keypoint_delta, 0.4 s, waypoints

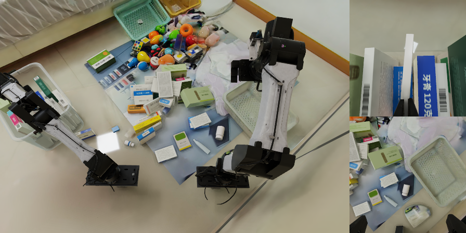R 248 527 439, 3 88 48, 100 -2 -3, 95. L -770 862 571, -37 84 40, 73 -1 68, 6. Camera 998, 0 88 47, 100 0 0

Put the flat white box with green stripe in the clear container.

R500500500495500500504500500 L502508501498503493507503502
